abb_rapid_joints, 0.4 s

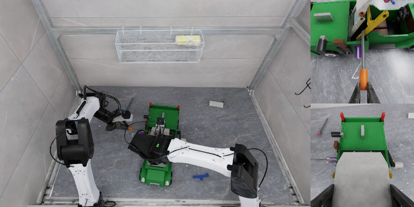R joints 67 114 97 -56 45 68, 276 50 173, 73 -9 -68, -13 -99 -1, 84. L joints 3 116 92 -73 43 105, 364 211 128, -6 -69 -72, -99 14 -5, 12. Camera -111 65 899, 63 0 -78, 0 -100 0
T_ROB_R: MoveAbsJ [67.4,113.7,96.7,-56.1,45.3,67.9], vmax, fine, tool0;
T_ROB_R: g_MoveTo 83.6;
T_ROB_L: MoveAbsJ [2.8,115.5,91.8,-73.5,43.1,105.3], vmax, fine, tool0;
T_ROB_L: g_MoveTo 12.2;

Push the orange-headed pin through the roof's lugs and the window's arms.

T_ROB_R: MoveAbsJ [67.4,113.7,95.8,-55.7,45.3,67.9], vmax, fine, tool0;
T_ROB_R: g_MoveTo 42.5;
T_ROB_L: g_MoveTo 0.0;
